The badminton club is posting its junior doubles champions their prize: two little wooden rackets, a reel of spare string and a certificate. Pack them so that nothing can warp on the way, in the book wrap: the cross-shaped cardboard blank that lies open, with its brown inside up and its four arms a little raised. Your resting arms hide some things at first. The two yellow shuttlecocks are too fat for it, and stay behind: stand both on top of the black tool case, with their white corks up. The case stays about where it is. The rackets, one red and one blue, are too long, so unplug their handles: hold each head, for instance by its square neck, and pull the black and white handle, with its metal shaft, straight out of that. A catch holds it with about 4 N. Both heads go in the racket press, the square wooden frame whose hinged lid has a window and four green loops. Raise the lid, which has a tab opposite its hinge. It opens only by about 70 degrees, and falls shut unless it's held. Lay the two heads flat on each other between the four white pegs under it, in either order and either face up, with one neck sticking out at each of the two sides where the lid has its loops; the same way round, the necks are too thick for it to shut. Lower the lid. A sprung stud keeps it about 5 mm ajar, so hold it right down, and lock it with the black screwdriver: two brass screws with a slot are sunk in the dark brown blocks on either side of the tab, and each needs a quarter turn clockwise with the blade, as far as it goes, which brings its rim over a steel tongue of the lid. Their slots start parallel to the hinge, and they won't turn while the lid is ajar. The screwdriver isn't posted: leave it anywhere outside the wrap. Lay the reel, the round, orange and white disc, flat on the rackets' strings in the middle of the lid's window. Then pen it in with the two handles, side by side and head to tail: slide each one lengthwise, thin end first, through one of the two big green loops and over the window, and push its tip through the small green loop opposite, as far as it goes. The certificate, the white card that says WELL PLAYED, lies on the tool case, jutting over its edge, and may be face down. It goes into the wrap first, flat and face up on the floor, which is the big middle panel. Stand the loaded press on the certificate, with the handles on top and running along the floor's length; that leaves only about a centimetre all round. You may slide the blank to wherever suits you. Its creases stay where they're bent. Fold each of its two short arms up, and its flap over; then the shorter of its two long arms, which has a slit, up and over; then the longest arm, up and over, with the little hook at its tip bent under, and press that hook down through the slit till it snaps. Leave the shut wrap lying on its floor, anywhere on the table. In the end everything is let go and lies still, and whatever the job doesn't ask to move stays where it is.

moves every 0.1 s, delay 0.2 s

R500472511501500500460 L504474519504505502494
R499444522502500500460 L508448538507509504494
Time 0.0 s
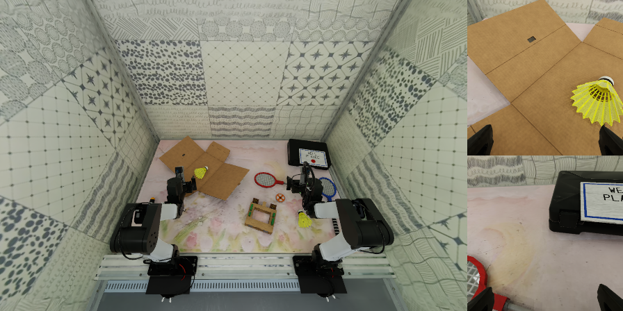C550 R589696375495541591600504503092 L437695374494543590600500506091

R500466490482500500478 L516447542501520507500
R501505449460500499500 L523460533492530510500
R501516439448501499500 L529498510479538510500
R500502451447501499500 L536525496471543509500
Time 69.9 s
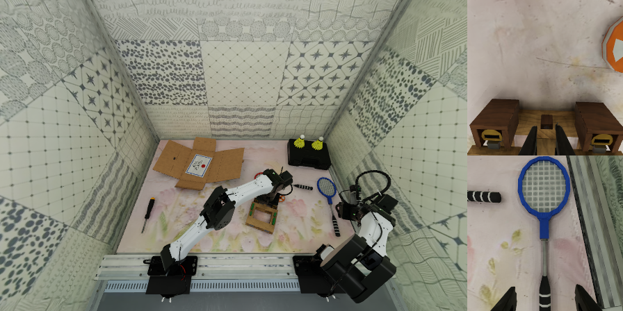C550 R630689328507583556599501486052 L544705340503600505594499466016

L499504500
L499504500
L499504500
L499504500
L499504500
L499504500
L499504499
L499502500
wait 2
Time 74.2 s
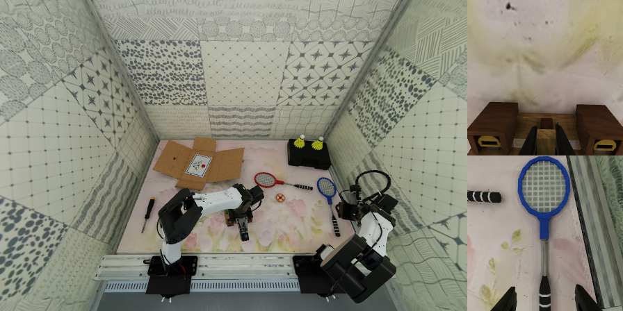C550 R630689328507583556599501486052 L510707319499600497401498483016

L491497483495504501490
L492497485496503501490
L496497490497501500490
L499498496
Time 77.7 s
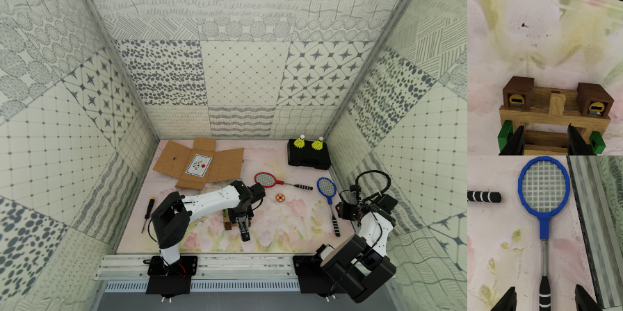C550 R630689328507583556599501486052 L510694316499600498404499474037

L491501496514450510500
L493501499517449507500
L495501500519448505500
L496502501520449502500
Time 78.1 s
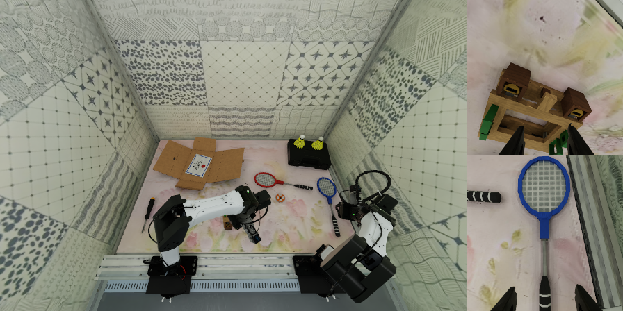C550 R630689328507583556599501486052 L509693313489599508424497435037

L496502502522449500500
L497503502523449497500
L496504502524450496500
L496505502524451493500
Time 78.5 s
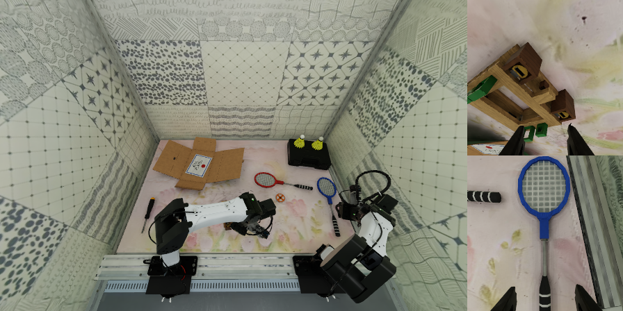C550 R630689328507583556599501486052 L509692312484597520462513408037

L495507502525452492500
L494508502526453489500
L495508502527454487500
L496507503527455484500
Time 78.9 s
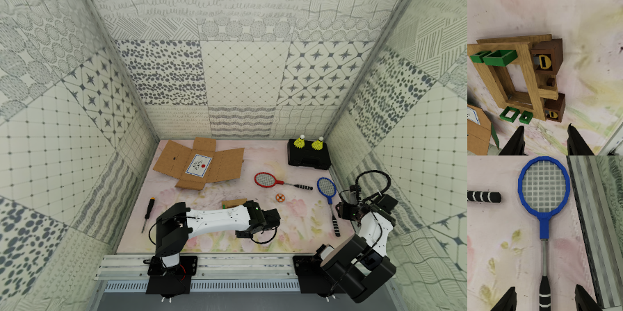C550 R630689328507583556599501486052 L510691311482592534508536407037

L498506505528456480500
L499506505528457477500
L499505505529459475500
L501503505529461472500
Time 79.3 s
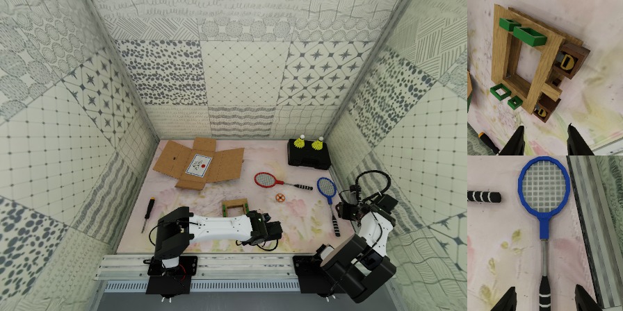C550 R630689328507583556599501486052 L509692309481586547551550429037

L502503505529462470500
L502502506528464467500
L502501506528466465500
L500501505527468465500
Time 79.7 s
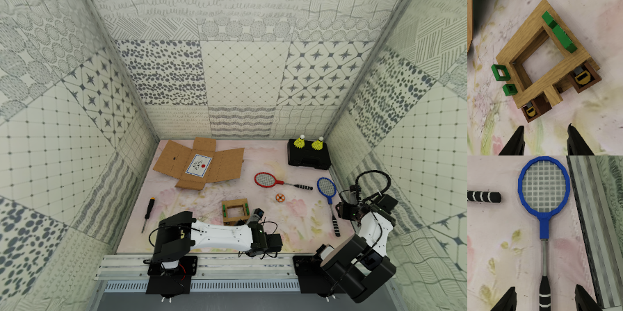C550 R630689328507583556599501486052 L510692309484578560584543466037

L500498505527470463500
L500497505523476469500
L499497506520481474500
L499497506515488484500
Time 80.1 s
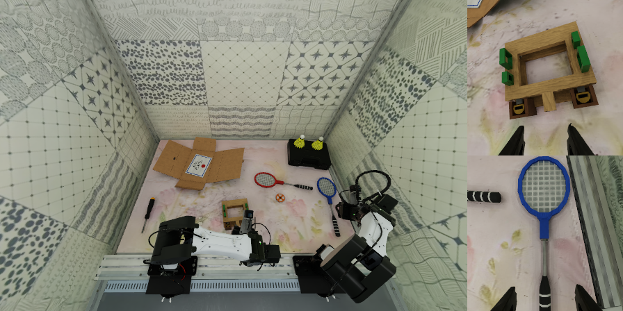C550 R630689328507583556599501486052 L510692308489568572599516500037

L498499506511494492500
L499500505508498497500
L498501504506500500500
L498500503506500502500
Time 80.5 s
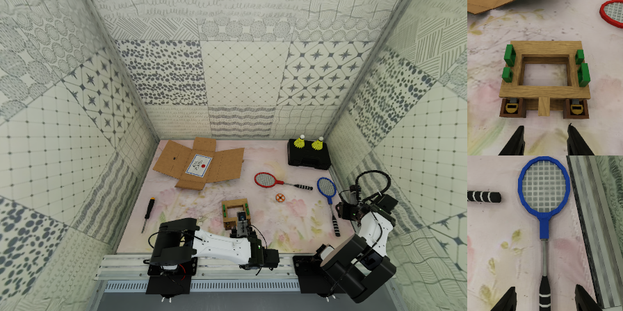C550 R630689328507583556599501486052 L510692309491564576599500512037

L498500503506501503500
L498501503505501503500
L497502502503501504500
L497503501501500503500
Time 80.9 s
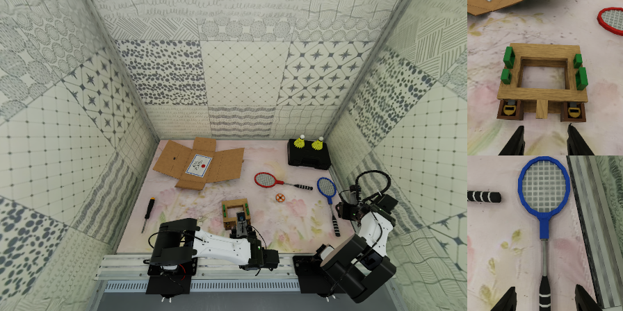C550 R630689328507583556599501486052 L510691310492561579599498512037

L498502500
hold
hold
hold
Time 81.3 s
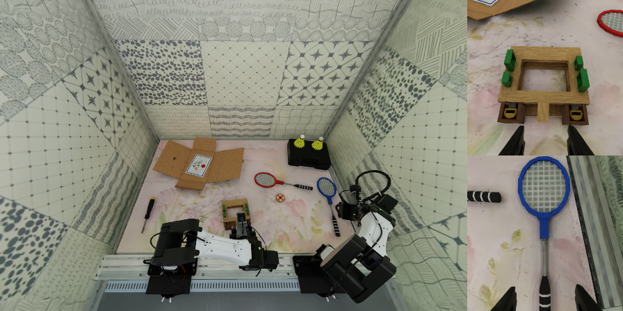C550 R630689328507583556599501486052 L510692310491560580599500512037

hold
hold
hold
hold
R499506497498500500494 L499506501
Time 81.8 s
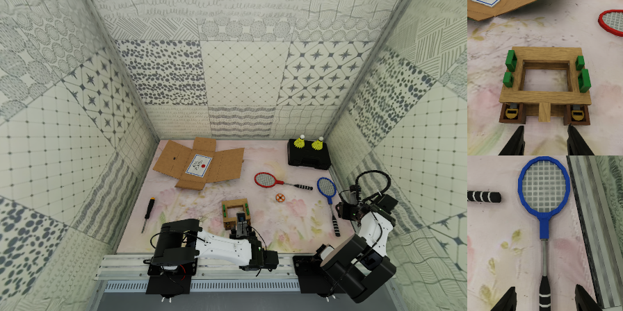C550 R630689328507583556599501486052 L510691310490560580599501512037

R498512494495500501494 L499512503
R497526486489500501500 L498524506500500501500
R496537480483500502500 L500533510
R496544479482500502500 L502532514
R497543480483500501500 L504527518500500496500
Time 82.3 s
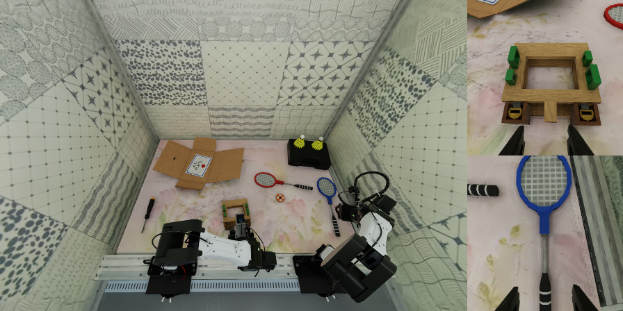C550 R630695325506587550599502485047 L507698310488559580599505511037

R499537488489499499500 L508517517500501495500
R501531494494499498500 L510511514500501495500
R503522499497499497500 L508510510499500495500
R504516502499499497500 L507508506498500496500
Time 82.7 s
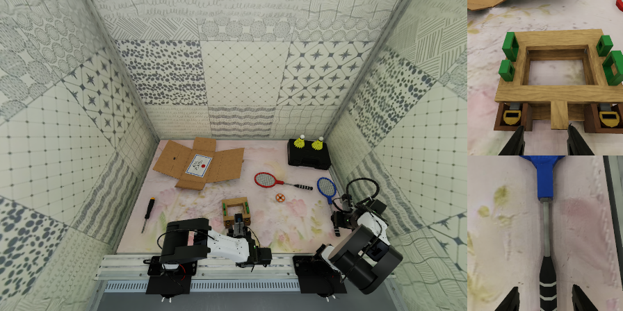C550 R628707320503593537599503484047 L506704315488558580599505511037

R504508503 L506507503498500496500
R502505502 L506504502498500497500
R500504501 L505503501498500497500
R499504499 L504503501498500498500
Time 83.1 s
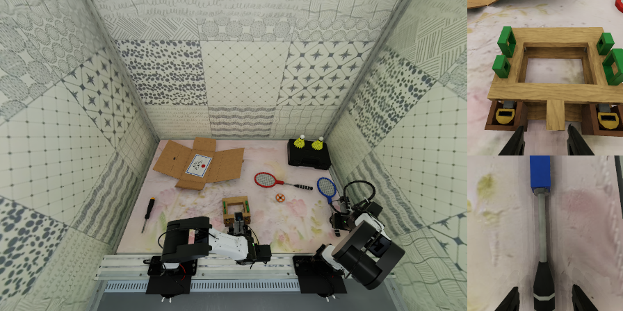C550 R629710320505592538599501484047 L507705316489558581599504511037

R498504499 L504502501
R497504498 L502502500
R497504498
R498503498
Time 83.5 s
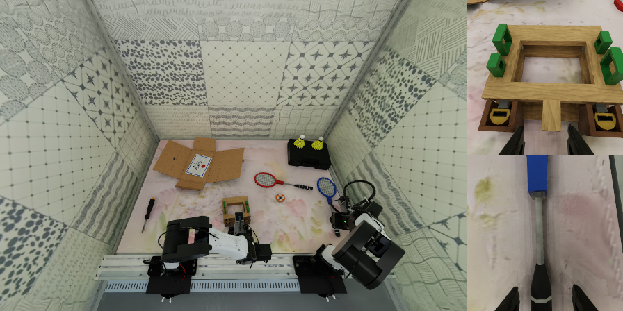C550 R629710321505592538599501484047 L507706316490559580599502511037

R499502499
hold
hold
hold
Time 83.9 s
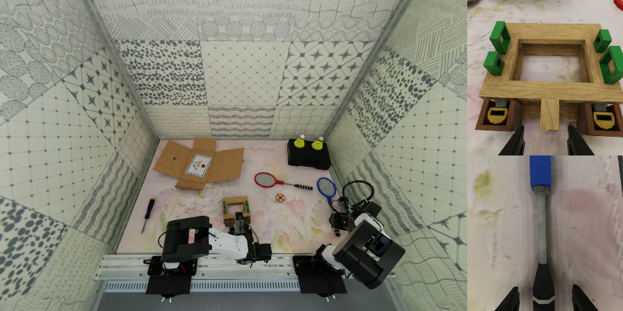C550 R629711320505593536599501485047 L508706316490560579599502511037

R500500501500500500462 L500499501500499500462
R500500501500500500462 L500499500500499500462
R500500500500500500481 L500499500500500500484
R501499500500500500492 L500499500500500500485
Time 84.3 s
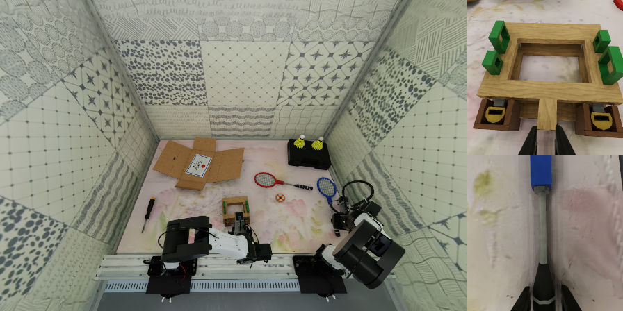C550 R629711320505593536599501485017 L508706316490560579599502511015

R501499500500500500492 L500499500500500500485
R500499500500500500492
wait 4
L499496501497500500490
L499493501494501499490
L499485502487502499490
L498478502480503498490
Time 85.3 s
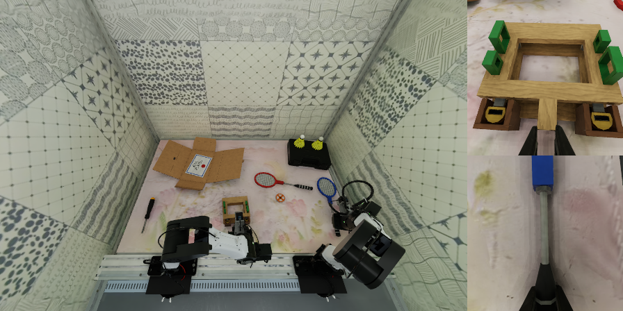C550 R629711320505593536599501485017 L508706316490560579599502511015

R501498501 L498474503475504498490
R501496501 L499474502474505497490
R501480501 L500475502474506498490
R502464501 L501476501474507497490
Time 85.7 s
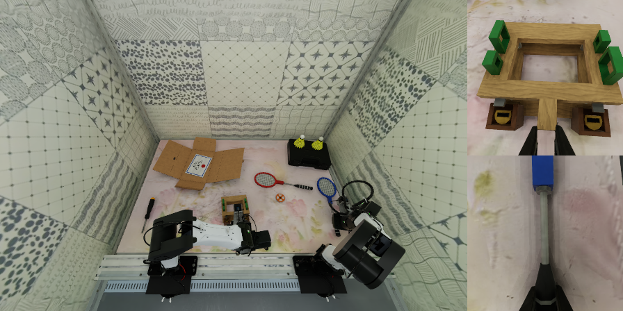C550 R629711320505593536599501485017 L506699319491576565599502511015

R502447504501496498490 L502477503473507497490
R499440505501492498490 L501478503473508497490
R483459500498479499490 L502480503472509497490
R468480494495468501490 L502481503472509497490
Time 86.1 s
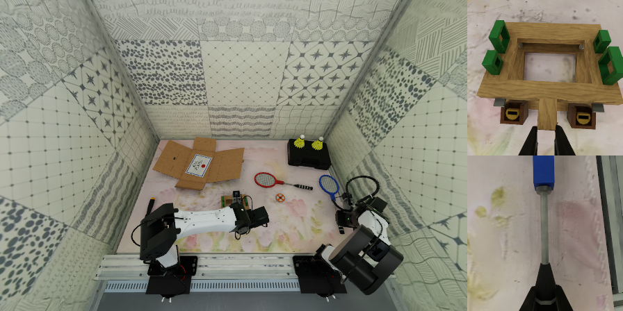C550 R630698322506593537599498487017 L506691323494590544600502510015

R456497491494457503490 L503484504472508497490
R453499493495452504490 L504487505472507498490
R455495497499449503490 L504489506472507498490
R456493501501448503490 L504491506472506497490
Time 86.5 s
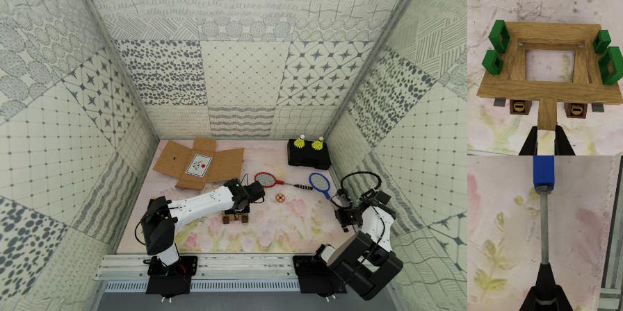C550 R621694319495595530598499522017 L505684327497598519600502507015

R456494500502447504490 L504495506472506497490
R455495499503448506490 L504497506472506497490
R455495497503448507490 L504500503476505497490
R453496496504449509490 L505503500479505498490
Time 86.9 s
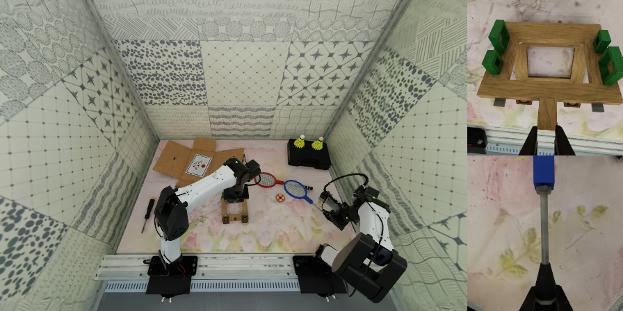C550 R610694319481596521574500568017 L505679333499600495600502506015

R451495496504452510490 L505507494485505498490
R450495497504455510490 L506509492489505498490
R445496502503465509490 L506510490492504498490
R442497506502475509490 L506510491493503498490
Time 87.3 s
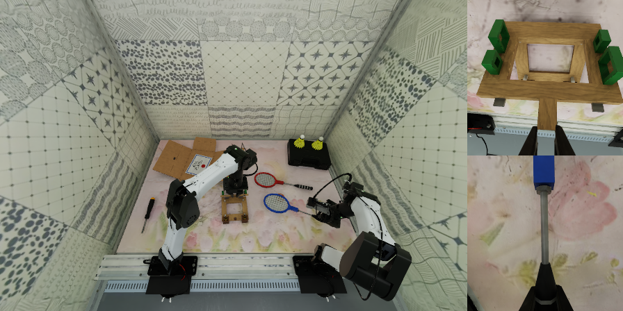C550 R597694319469595509530501595018 L504677336500599483600501505015

R440499509501485508490 L506510491493503498490
R441501513500493507490 L506510491493503498490
R443502513499498506490 L506510492494503499490
R446502513498502506490 L506510492494503499490
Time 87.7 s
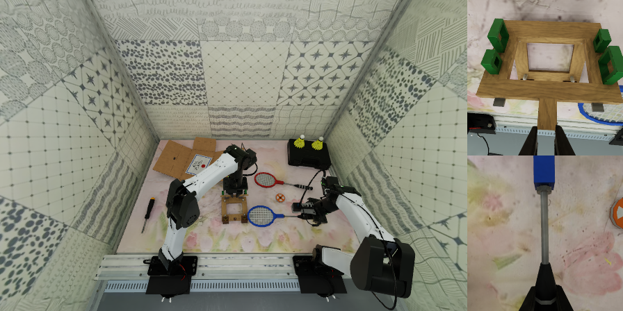C550 R580694321465594501500498600018 L504677336500598483600501505015

R450501513498503505490 L506510492494503499490
R452499514499504505490 L506510492494503499490
R460497514499504505490 L506510492494502499490
R469496514500504504490 L506510492494502499490
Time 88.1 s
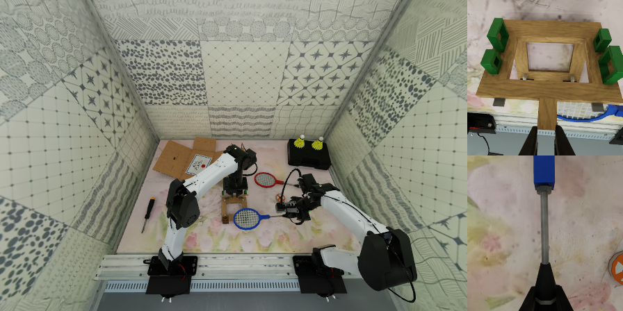C550 R564697323464593497493501600018 L504677336500598482600501505015

R481496511500505504490 L506510492494502499490
R488496507500504503490 L506510492494502499490
R493496505500504503490 L506510492494502499490
R494496504500502503490 L506510492494502499490
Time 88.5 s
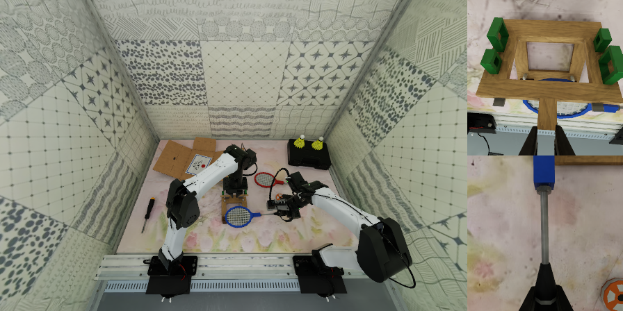C550 R557697325463593498495500600018 L504677336500598482600501505015

R495496504500502503490 L506510492494502499490
R495496503 L506510492494502499490
R495496503 L506510493494502499490
R495497502 L506510493494502499490
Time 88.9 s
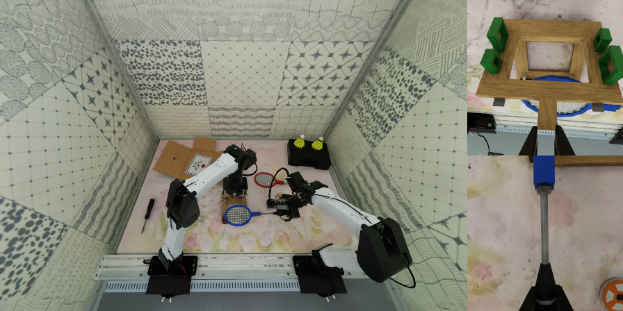C550 R557696326463593498497500600018 L504677336500598482600501505015

R496498500 L506510493494502499490
R497499499 L506510493495502499490
R498499498 L506510493495503499490
R498499499 L506510493495503499490
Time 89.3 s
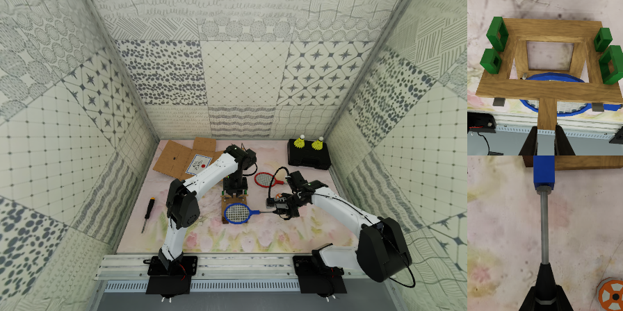C550 R556696326461592499498500600018 L504678336500598482600501505015

L506510493495502499490
L506510493495502499490
L506510493495502499490
L506510493495502499490
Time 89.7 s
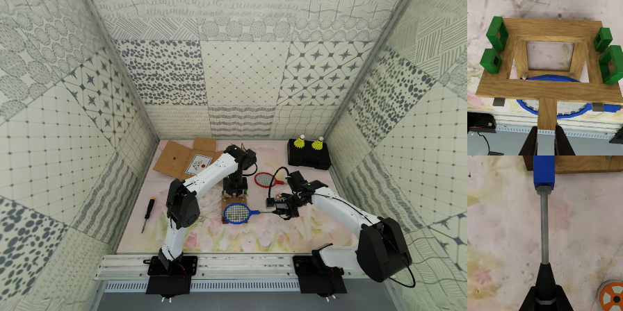C550 R556696326460592499497500600018 L504678336500598482600501505015

R499502504 L506510493495502499490
R498503508499499501490 L506510493495502499490
R495507516498499502490 L506510493495502499490
R493509523498499504490 L506510493495502499490
R493512525498498504490 L506510493495502499490
R496513525497498503490 L506510493495502499490
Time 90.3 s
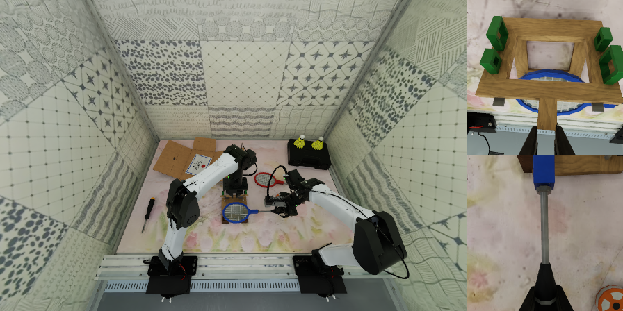C550 R554698329460591495497504600018 L504678336500598482600501505015

R499514522498498502490 L506510493495502499490
R500514518 L506509493495502499490
R502510511 L506509493495502499490
R502510507 L506509493495502499490
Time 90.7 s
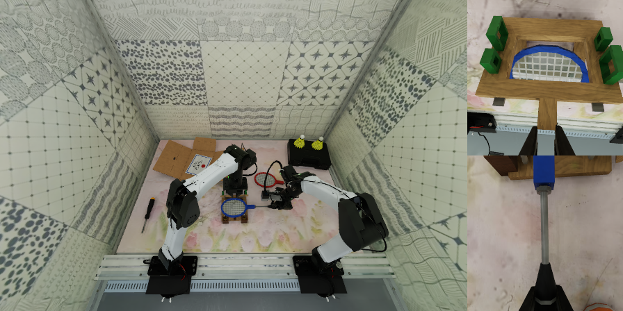C550 R552702337458590491497508600018 L504678336500598482600501504015

R502510506503499501490 L506509493495502499490
R503511505504499501490 L506509493495502499490
R504512503503499500490 L506509493495502499490
R505514499503500499490 L506509493495502499490
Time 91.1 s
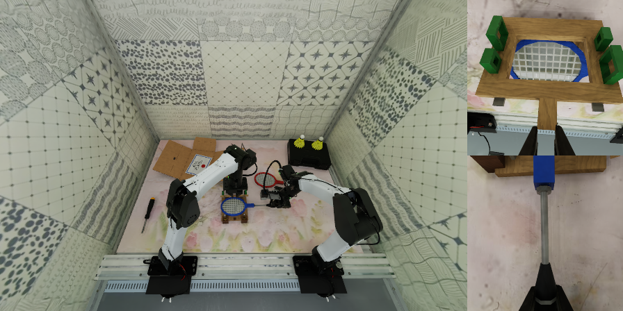C550 R551704339457590493496506600018 L504678336500598482600501504015

R505516498502500498490 L506509493495502499490
R506515498502500498490 L506509493495502499490
R506513498502500497490 L506509493495502499490
R507514497502500496490 L506509493495502499490
